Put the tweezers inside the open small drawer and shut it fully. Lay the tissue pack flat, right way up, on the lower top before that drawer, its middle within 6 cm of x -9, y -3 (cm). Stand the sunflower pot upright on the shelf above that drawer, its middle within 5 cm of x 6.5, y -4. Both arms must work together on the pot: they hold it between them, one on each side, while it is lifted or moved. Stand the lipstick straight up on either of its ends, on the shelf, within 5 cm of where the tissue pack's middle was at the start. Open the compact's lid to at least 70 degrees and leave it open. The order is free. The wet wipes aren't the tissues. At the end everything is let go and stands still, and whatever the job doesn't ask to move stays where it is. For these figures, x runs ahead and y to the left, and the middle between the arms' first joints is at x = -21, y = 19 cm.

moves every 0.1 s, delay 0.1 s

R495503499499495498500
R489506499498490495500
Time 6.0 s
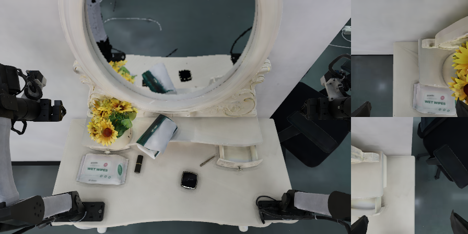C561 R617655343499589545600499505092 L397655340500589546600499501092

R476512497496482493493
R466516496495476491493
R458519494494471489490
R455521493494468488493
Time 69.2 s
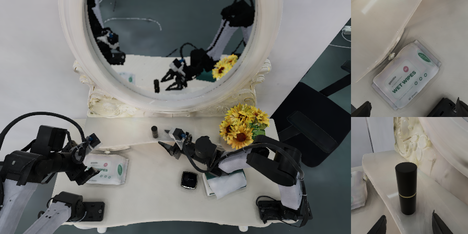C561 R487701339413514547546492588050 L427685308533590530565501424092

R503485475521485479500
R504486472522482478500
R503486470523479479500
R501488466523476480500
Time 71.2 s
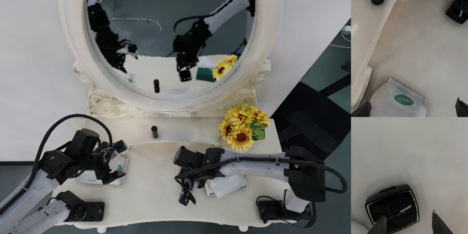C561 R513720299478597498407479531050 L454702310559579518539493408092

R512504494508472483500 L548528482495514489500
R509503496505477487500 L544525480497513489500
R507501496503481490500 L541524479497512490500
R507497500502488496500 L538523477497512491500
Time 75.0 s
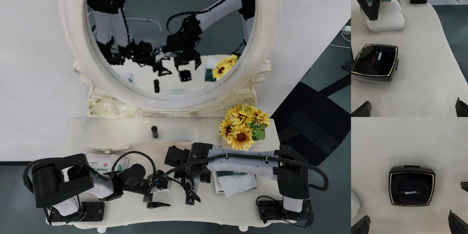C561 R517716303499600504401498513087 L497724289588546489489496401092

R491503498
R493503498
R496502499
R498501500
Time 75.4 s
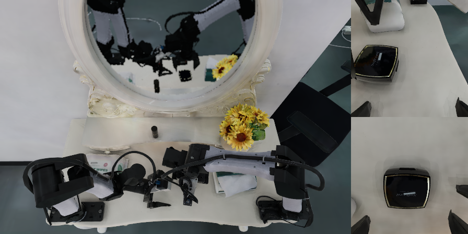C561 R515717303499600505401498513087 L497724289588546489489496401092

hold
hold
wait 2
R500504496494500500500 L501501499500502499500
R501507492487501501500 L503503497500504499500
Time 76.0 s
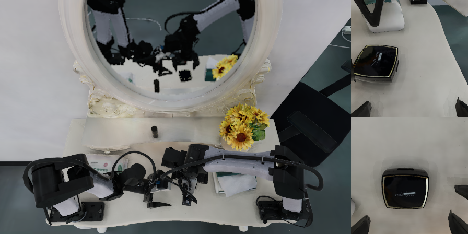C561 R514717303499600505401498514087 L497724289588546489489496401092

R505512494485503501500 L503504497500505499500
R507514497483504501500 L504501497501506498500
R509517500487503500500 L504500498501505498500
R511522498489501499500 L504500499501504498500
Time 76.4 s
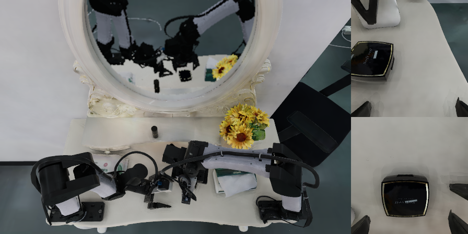C561 R515719303498600493402499519087 L498726287587547484485494401092

R510524495492499499500 L501499499501503498500
R509525493494499498500 L500497499502502498500
R508520495496499498500 L500496500502502498500
R508514496496499499500 L500496501502501498500
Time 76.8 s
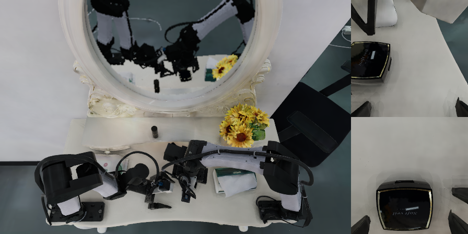C561 R515725302497599490402499519087 L498727287587547483484494401092

R508511497497499499500 L499496501502501498500
R508510497497499499500 L500496501502501498500
R509509497497499499500 L500496500
R509508497496499499500 L499497500
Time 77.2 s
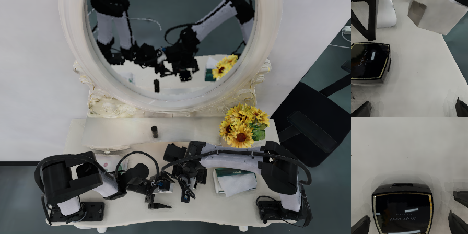C561 R514726303496599490402498519087 L499727287587547483483495402092

R510507497496499498500 L499497500
R509507496496499499500 L499498500
R508507496497499499500 L499498500
R507505498 L499498500
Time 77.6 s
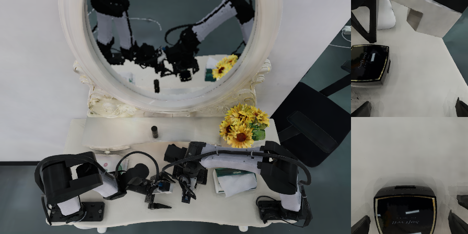C561 R516727302497599489402499518087 L499726287587546482482496402092

R503501500
hold
L498502500
L498502500
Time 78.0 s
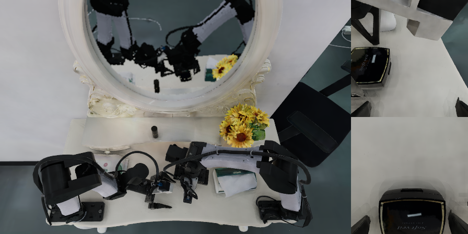C561 R516728302498599487402500518087 L499725287587545482482496402092

L498502500
L499501500
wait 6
R500498500
R500497500
R500497500
R500497500
R500497500
R500497500
R500497500
R500497500
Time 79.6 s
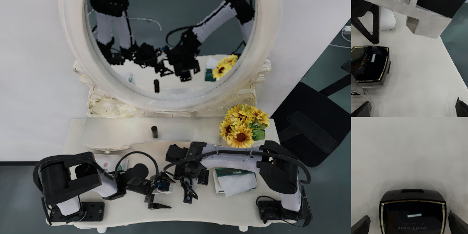C561 R517728301497599487402500518087 L499726287587546482482496402092

R500498500
hold
hold
hold
R500500500500500500460 L505504500
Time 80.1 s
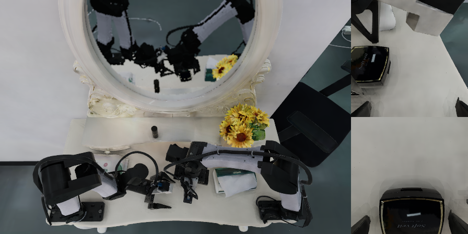C561 R516727302497599487402499518087 L499726287587546482482496402092

R500500501500500500460 L510507500500499500500
R500500501500500500460 L514510499
R499500500500500500460 L517512498
R499500500500500500460 L517511496
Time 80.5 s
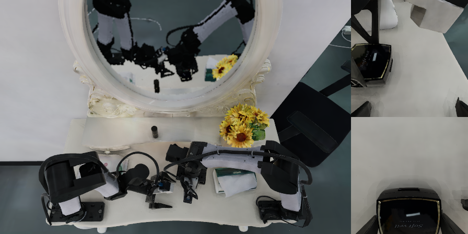C561 R516727302497599487402499518067 L500728287587546484483497401092

L516511497
L511511498
L508509498
L505509497
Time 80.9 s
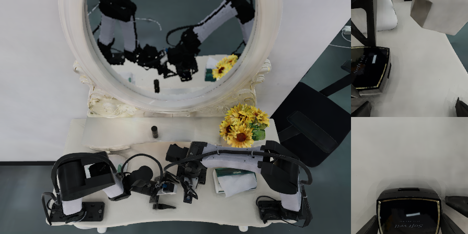C561 R516727302497599487402499518067 L503729287588545484484498401092

L505509497
L504509497
L504509497
L504509497498501502500
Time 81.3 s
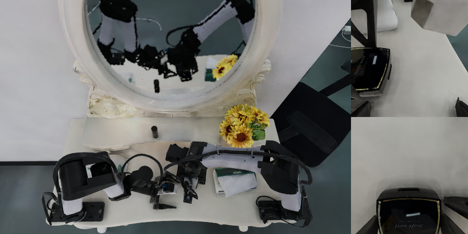C561 R516727302497599487402499518067 L504729287589544485484499401092

L502509497498501502500
L499508497497500503500
L498508497497500503500
L498508497498501503500
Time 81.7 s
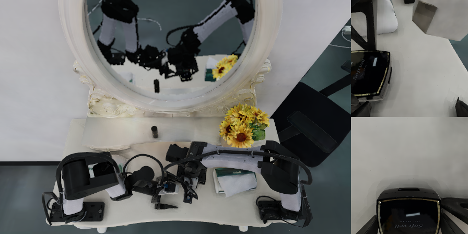C561 R516727302497599487402499518067 L505729287589543484483499401092

R492497502500500503490 L498508496497501503500
R485495502500500506490 L498508497497500503500
R481491501500499508490 L498508497497500503500
R475488501499499511490 L498508496497501503500
R476488501497499511490 L498508497497501503500
R476487501495498511490 L498508497497500503500
R476486500493498512490 L498508496498501503500
R475485500491498512490 L498508497497501503500
R474484499489497513490 L498508497497500503500
R474484498488497513490 L498508497498500503500
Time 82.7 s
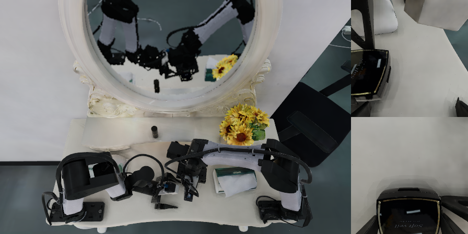C561 R516726302494598480402497517067 L505729287589543484483499401092

R474485497485496514490 L498508497497501503500
R473484496482496515490 L498508497497500503500
R474484497479495515490 L498508496498500503500
R478485496477495514490 L498508496497501503500
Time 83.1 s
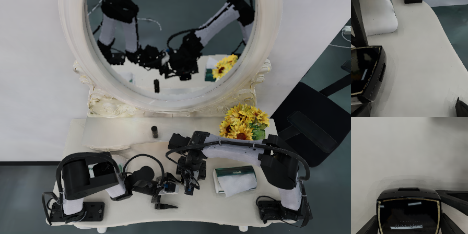C561 R513721304486594469402491518067 L505729287589543485483499401092

R488493496477496509490 L498508497497501503500
R493497497478497507490 L498508497497501503500
R496499497482498505490 L498508496498501503500
R497500498486499503490 L497508496498500503500
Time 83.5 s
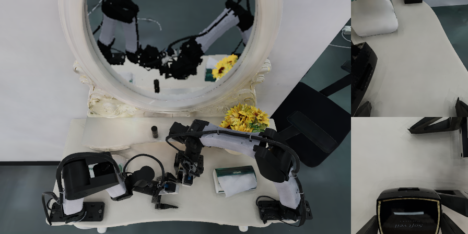C561 R511719305481585450402489519067 L505729287589543484483499401092

R496501497490499502490 L497507496498500503500
R496502497493499502490 L497508497498500503500
R497502497495499502490 L497508497498500503500
R498503497496499501490 L496508496498500503500
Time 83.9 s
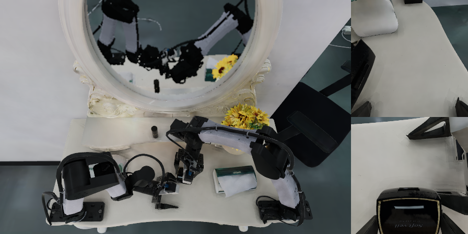C561 R511719305480582447402488519067 L505729287589543484483499401092

R498503497496500501490 L496508496498500503500
R498503498496500501490 L496508496498500503500
R499503498497500500490 L496508497498500503500
R499503499 L496508496498500503500
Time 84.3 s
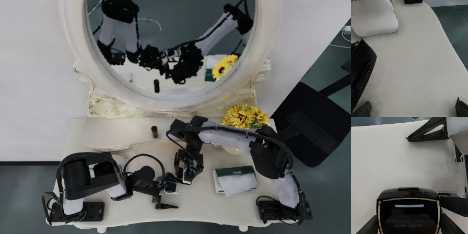C561 R511719305479581445403488519067 L505729287589543484483499401092

R499503499 L496508496498500503500
R499503499 L496508496498500503500
R499502500 L496508496498500503500
R499502501 L496508496498500503500
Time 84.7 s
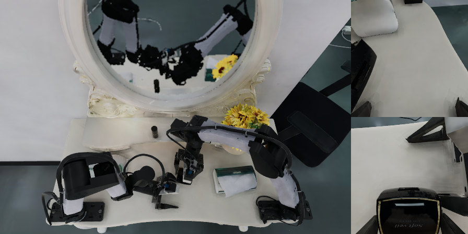C561 R511719305479580444403488519067 L505729287589543484483499401092

R500502501 L496508496498500503500
R500502501 L496508497498500503500
R501502500 L496508496498500503500
R501502500 L496508496498500503500
R501502500 L496508496498500503500
R501502500 L496508497498500503500
R501502500 L496508496498500503500
R501502500 L496508496498500503500
R501502500 L496508496498500503500
R501502500 L496508496498500503500
L496508496498500503500
L496508496498500503500
L496508496498500503500
R508504501501500497490 L496508496498500503500
R514506501501500494490 L496508496498500503500
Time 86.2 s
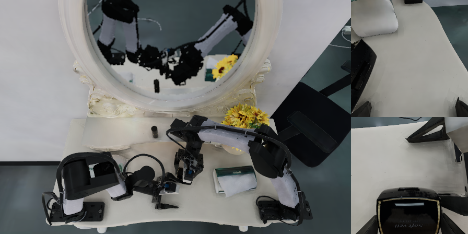C561 R511719305480580444403489519067 L505729287589543484483499401092

R524508500501500489490 L496508496498500503500
R531507498500501486490 L496508496498500503500
R529505498505502485490 L496508496498501503500
R522504500511502487490 L496508496498500503500
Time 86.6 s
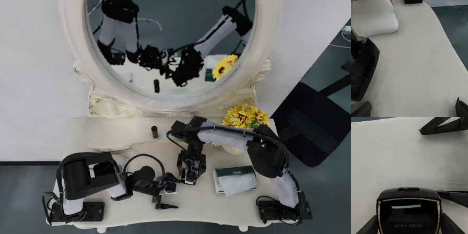C561 R517723305490584446402500518067 L505729287589543484483499401092

R514502501519503491490 L495510496497500504500
R508500500526502493490 L494513495496500505500
R506501498529501494490 L492516494495499507500
R504502497529500496490 L490519494494499508500
